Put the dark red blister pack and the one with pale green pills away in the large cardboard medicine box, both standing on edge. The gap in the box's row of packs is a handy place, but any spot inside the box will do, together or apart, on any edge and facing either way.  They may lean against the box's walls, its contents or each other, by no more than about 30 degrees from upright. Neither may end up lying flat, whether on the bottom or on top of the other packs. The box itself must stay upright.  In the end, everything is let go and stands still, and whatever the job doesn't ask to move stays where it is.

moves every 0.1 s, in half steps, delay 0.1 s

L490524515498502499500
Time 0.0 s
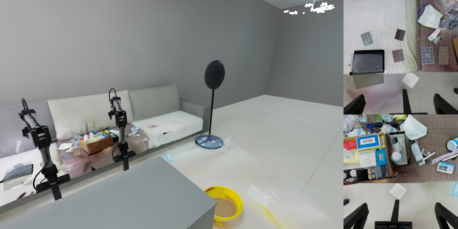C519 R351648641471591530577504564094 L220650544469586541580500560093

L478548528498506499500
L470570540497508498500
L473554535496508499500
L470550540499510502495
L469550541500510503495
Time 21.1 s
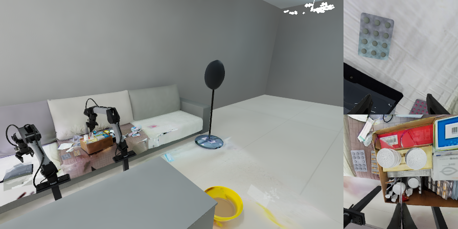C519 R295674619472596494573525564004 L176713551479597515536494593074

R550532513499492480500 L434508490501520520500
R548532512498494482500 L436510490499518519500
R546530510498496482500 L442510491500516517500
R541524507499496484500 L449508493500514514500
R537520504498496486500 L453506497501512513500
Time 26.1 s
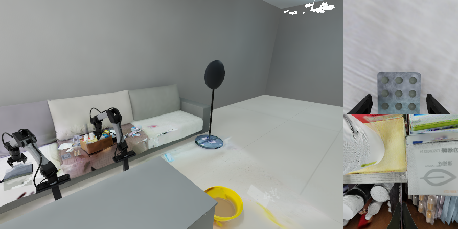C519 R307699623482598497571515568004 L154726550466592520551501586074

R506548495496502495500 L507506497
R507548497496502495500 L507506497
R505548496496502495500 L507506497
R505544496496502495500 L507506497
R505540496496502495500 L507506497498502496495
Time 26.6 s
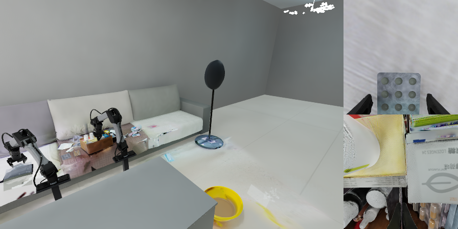C519 R307703623481598497571516568004 L154726550466592520552500586074

R507536497496502492500 L507506497498502496495
R508534496496502492500 L507506497498502496494
R508534496496502492500 L507506497498502496494
R508534496496502492500 L507506497498502496494
R508530496496502492500 L507506497498502496494
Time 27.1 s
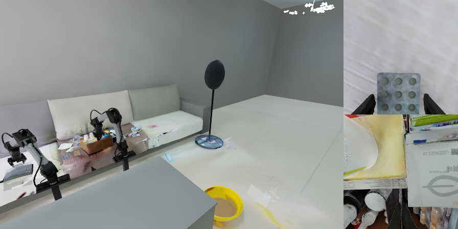C519 R307704623481598497571516568004 L154726550466592520552500586065

R508522496496500495500 L507506497498502496494
R505510496 L507506497500500497494
L505504496498500499494
L505506496498500499494
L507506497498500496494
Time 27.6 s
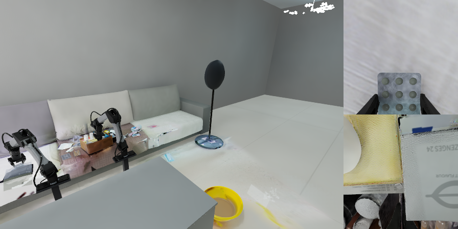C519 R308708623483599496572515568004 L154726550466592520552500585057

L508506496498500496495
L508506496498500496495
L505506496500500497507
L505506496
L505506496
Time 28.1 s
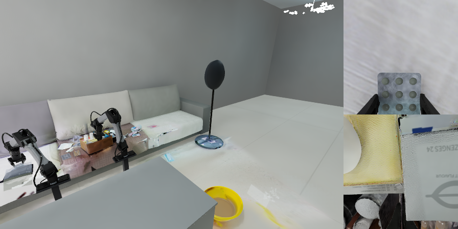C519 R308708623483599496572515568004 L154726550466592520552500585056

L505506496
L505506496
L505504496
L505506496
L505504496
R500498500500500500514 L505504496
R500498500500500500510 L505504496
R500498500500500500505 L505504496
L505506496
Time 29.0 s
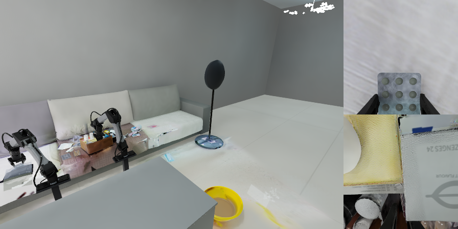C519 R308708623483599496572515568015 L154726550466592520552500585056

L505504496
L505504496
L505504496
R503466502 L523464502497494493500
R505434506 L541424507498488489500
R506404509 L576400517498478482500
R506386512 L598378524500470478500
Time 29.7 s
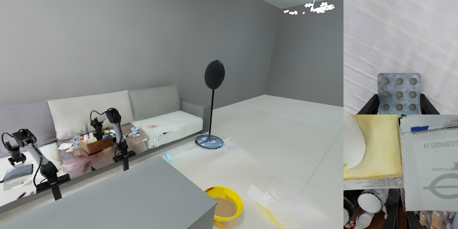C519 R308704623485599495572514567014 L158726549471594518550499587056

R509394504 L594374537503468485500
R511408495 L581382537505468493500
R510422490 L570398532505466496500
R503438482496502502500 L570414529505466496500
R494452477491504509500 L572422526506466495500
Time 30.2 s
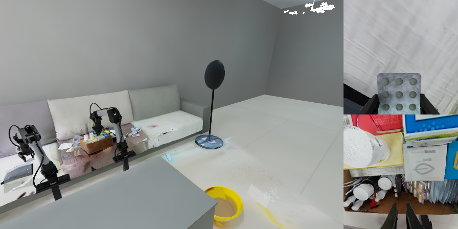C519 R308687625483599496572515567014 L179715555485598511537495593056

R488462472488508514500 L575426526506466495500
R476464464486508520500 L575424528508468496500
R465462459487510525500 L576422534508468496500
R458462456488510528500 L578422535508468496500
R453468455487510530506 L578424535509468494500
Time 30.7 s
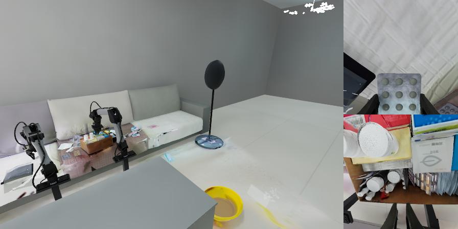C519 R306683620478597491574522563014 L195711559494600505521496598056

R453474455485510529506 L582428533510466492500
R453478455486512527500 L583430531510466492500
R451476456487512530500 L585430532511466491500
R449474457487512530500 L585430532510468490500
R448472459485512531500 L585432532510468490500
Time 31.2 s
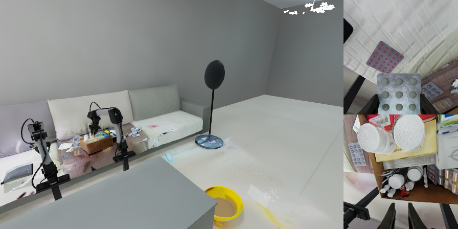C519 R300681613467593485575535556020 L213706564502600504505496600056

R447472461485512531500 L587432532510466490500
R448472459485510531500 L589434530510466490500
R447470458485510531500 L589432530510466490500
R447468458487510532507 L589432530509466487500
R447466458487510532507 L589434530509466487500
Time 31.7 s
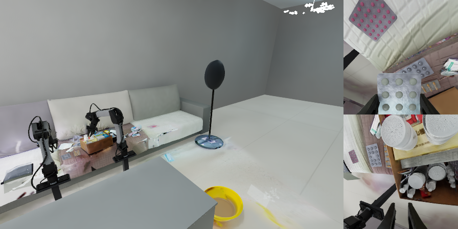C519 R294680606455587481574548548021 L231701569511599504490498599056

R447466458486512534500 L590436529510466485500
R445464459486512534500 L591434530510466485500
R444464461486512534500 L591434530510466485500
R445462464487510532500 L585436528510468485500
R455462473489508529500 L563442522510472490500
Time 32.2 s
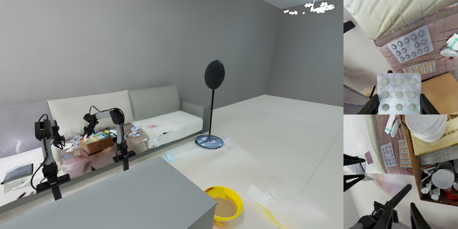C519 R288680598444580478570560539026 L249697575520598505474500597056

R460462477490506528500 L552446517510476490500
R463462479492506526500 L547448516509478491500
R466464479493504524500 L544448514510480492500
R469464478494504523500 L540446513512482494500
R474466482495502521500 L537446514513486495500
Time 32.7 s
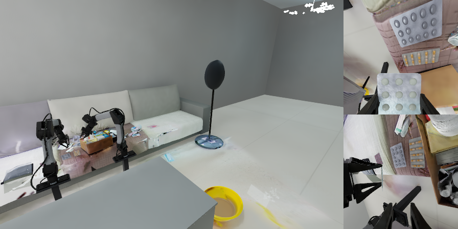C519 R284679594437574477567567532026 L258695577526596506464504593056

R475466483496502519500 L530448513514488498500
R478468487498502520500 L525452513514488498500
R478468487499500519500 L525452513514490498500
R479468488499500519500 L524452514514490498500
R479468488497500518500 L524450514516492499500
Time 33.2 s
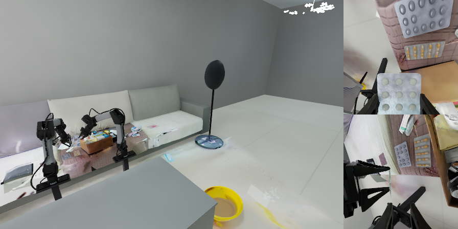C519 R282679592434571476565570529026 L263693578528596506459506591056

R482470490499500516500 L517452514516492499500
R484472491499500516500 L511452512517494500500
R486472492500500514500 L506452512517496500500
R487472494500500514500 L506454512516496501500
R487470494501498513500 L508454510516496501500
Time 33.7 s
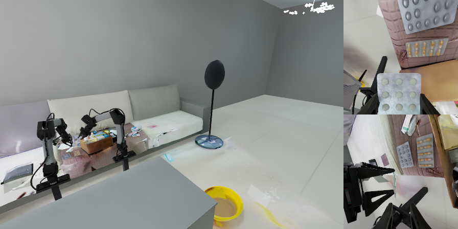C519 R281678592433570476564571528026 L266693579529595506457508590056

R487470494502498514500 L506454509516496501500
R489474495501498513500 L505458511516498501500
R492480497500498510500 L503470510512500501500
R496492499 L501486508507500500500
L500496507
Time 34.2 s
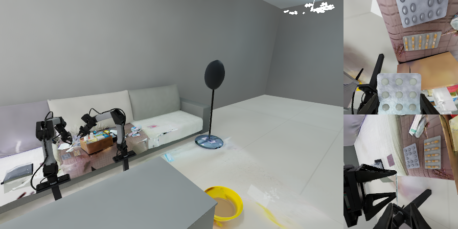C519 R279674591428566476559575529026 L266688579529595513456501590056

R501506498 L499500504
R503506500
R502504501
hold
hold
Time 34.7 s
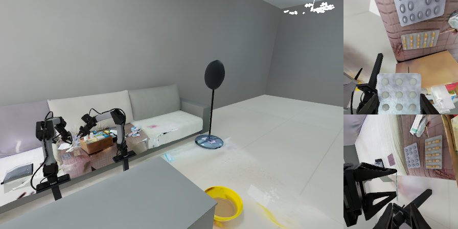C519 R279675591428565476559575529026 L266688580529595514456500590056

R483508496497500505500
R465512490494500513500
R456522489495500511500
R453530487497500508500
R458530490
R466526493
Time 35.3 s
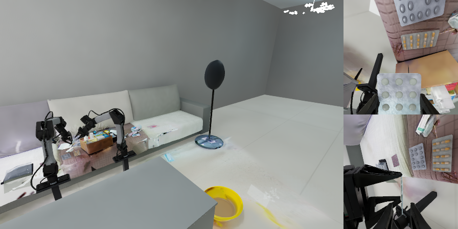C519 R275677589425561474555579527026 L266688580529595514456500590056

R477520498500502500495
R483516500500502500495
R488514504501502498494
R489514502501502498494
R492516501500502497494
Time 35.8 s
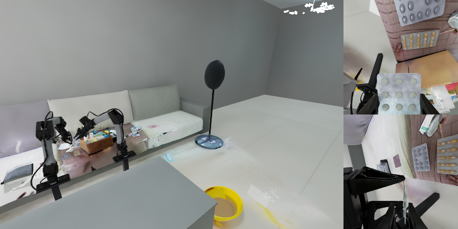C519 R272678589424559473553580527019 L266688580529595514456500590056

R492516501500502497494
R493514503501502498494
R496508502501502498495
R499502502501502498495
R499500502501500498495
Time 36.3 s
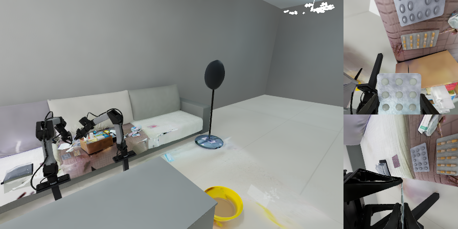C519 R271680589425560473555580526007 L266688580529595514456500590056

hold
R498496499
hold
hold
R498496499500500500507 L500500500500500500520
L500500500500500500520
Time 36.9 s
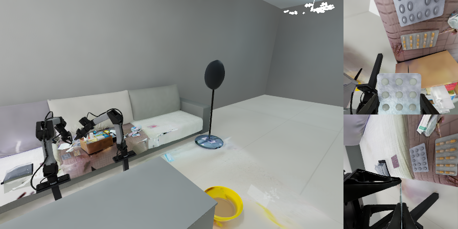C519 R271680589425561474555579527004 L266688580529595514456500590060

L500500500500500500512
hold
hold
hold
R521480515 L493500495
R539460528502500497500 L486500492
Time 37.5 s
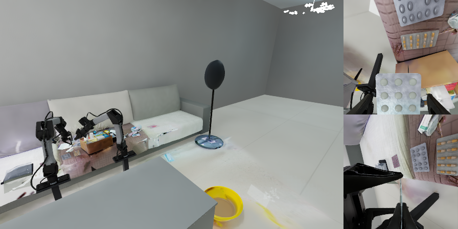C519 R271680588425561473555579527004 L266688580529595514456500590075

R550444533 L481502489
R558438543512492489500 L474502484
R562450544520482478500 L468504480
R567476547526476467500 L466502476
R579504548527474455500 L467502474
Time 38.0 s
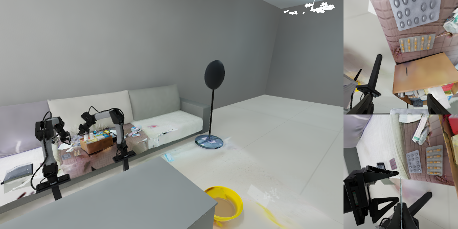C519 R277669597429566478559574532004 L262688579528595515455499590075

R587534551526476445500 L468500473
R591542554527476441500 L468498473
R593538555529476442500 L468496473
R591530554529476442500 L470492474
R594530558527476443500 L468490475
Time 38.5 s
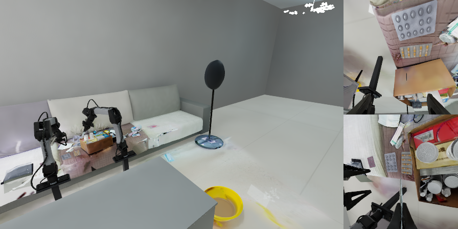C519 R286668608450585484570550551004 L256688576528595515455500589075

R592532557525478447500 L469488478
R579532543517484458500 L478492482
R571532535513486468500 L484494484
R560530530508488474500 L490498486
R553530529507490480500 L489500488
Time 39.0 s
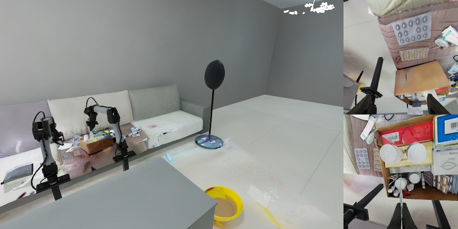C519 R297671617472596492573527563004 L251686573528595515456499590075

R549530527505494482500 L488500489
R545532519503494482500 L490500490
R539524515500494486500 L491502491
R535520512501496488500 L491504491
R535522510501496488500 L491504491
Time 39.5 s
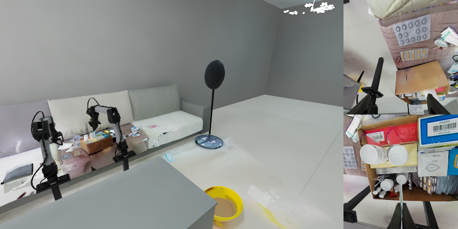C519 R301674622477597495572520566004 L250685572528595515456498590075

R536522508499496487500 L491504491
R533518509501496488500 L490502493
R529514508500498490500 L492504494
R527514504499498492500 L492504494
R523514499499498492500 L495508494
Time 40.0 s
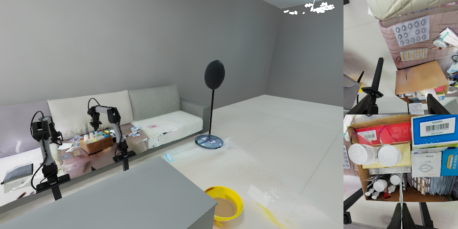C519 R303675624480598497572517567004 L249684572528595516456498590075

R522512496499498492500 L495508494494500498500
R522512496497500493500 L495508494494500498500
R521512495497500493500 L495508494
R518508495497500493500 L495510494
R511498498 L496508495
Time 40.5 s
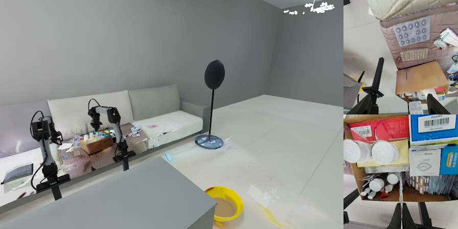C519 R305677624483598496572515568004 L249684572528595515457499590075

R508494499 L500506497
R504494501
R503494500
R500494500
R499494502
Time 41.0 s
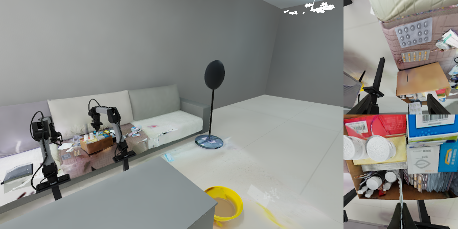C519 R306678624485599495572514567004 L249685571529595513456501590075

R497494500
R497494500
R497494500
R497494500
R497496500
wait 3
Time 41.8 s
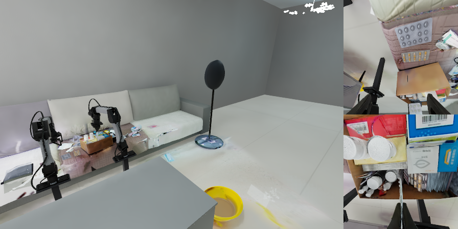C519 R306677624485599495572514568004 L249685571529595513456501590075

R500516500
R500532500
R501546498
R502554497
R500552497
R501548496
R500552497
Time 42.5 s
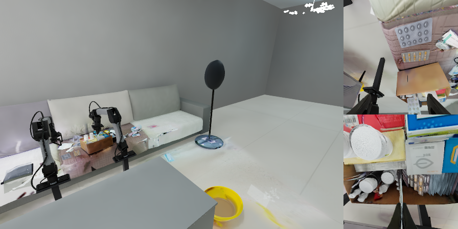C519 R308684623486599495572514567004 L249685571529595513456501590075

R498562499
R494566501
R493564503
R493554503
R493542503
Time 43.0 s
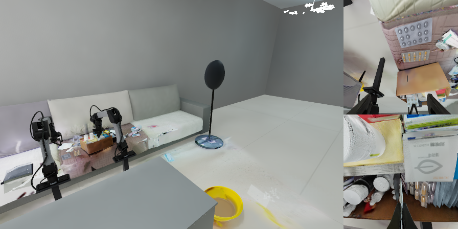C519 R309694623485599495572514568004 L249685571529595513456501590075

R493538503
R494538501
R498540499
R500540497
R500540497
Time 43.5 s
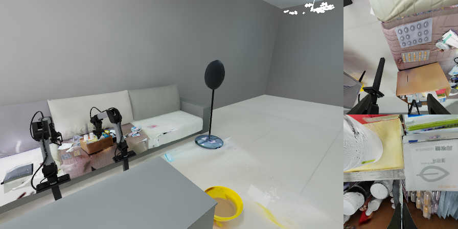C519 R308698623483598497572515568004 L249685571529595513456501590075

R500542497
R502542497
R502538497
R502534497
R502532497
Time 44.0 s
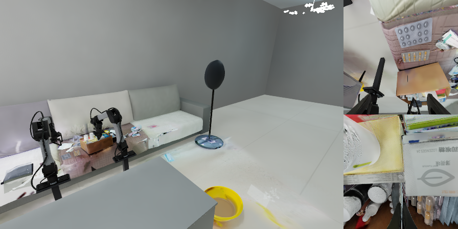C519 R308700623482598497572515568004 L249685571529595513456501590075

R503532495
R502528497
R502520497
R502512497
R502504497
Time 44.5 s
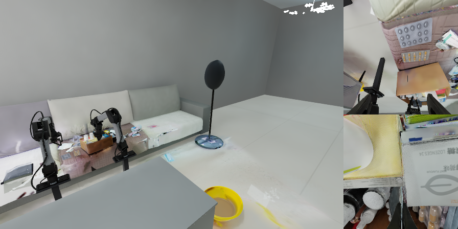C519 R308703623484599496572515567004 L249685571529595513456501590075

hold
hold
hold
R501500498500500500514
R501500498500500500510
R501498498500500500505
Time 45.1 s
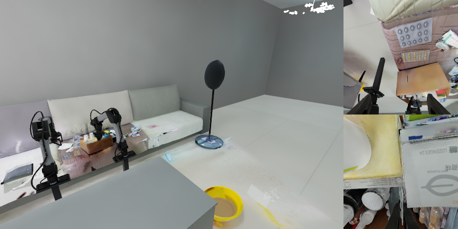C519 R308704623484599496573515567012 L249685571529595513456501590075

hold
hold
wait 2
R503462502
R505426506
R513394502500500503506
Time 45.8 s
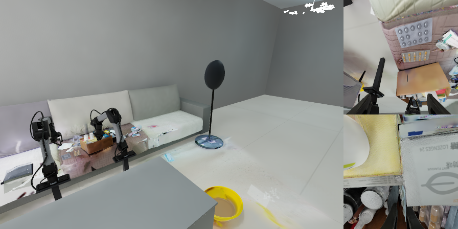C519 R309703623485599495573514567014 L249685571529595513456501590075

R521376495502500504506
R542378475500500503514
R552382463498500499511
R544418472498500499506
R530452482
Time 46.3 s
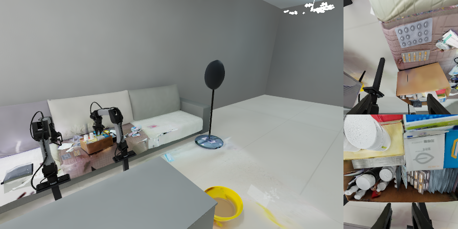C519 R311683621483598497572515567030 L249685571529595513456501590075

R518480488
R510488492
R505486496
R501486498
R497486500
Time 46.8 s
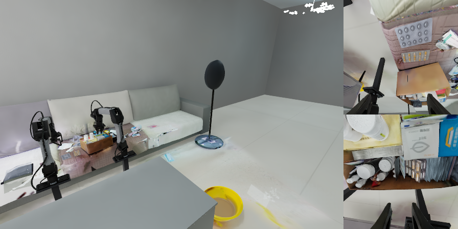C519 R315680619485599495573514567030 L249685571529595513456501590075

R496488502
R496492502
R499496502
hold
hold
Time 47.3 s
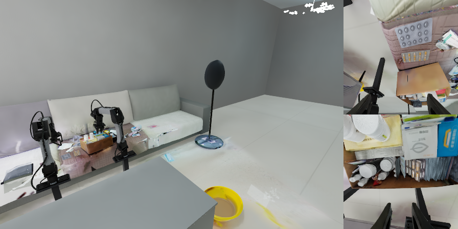C519 R315678619484599496573515567030 L249685571529595513456501590075

hold
hold
hold
hold
hold
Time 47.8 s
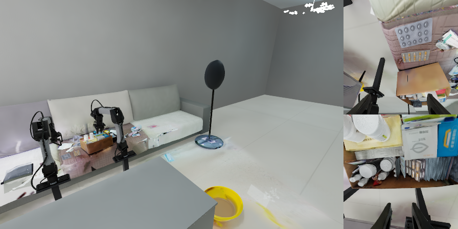C519 R315678619484599496573515567030 L249685571529595513456501590075

hold
hold
hold
hold
hold
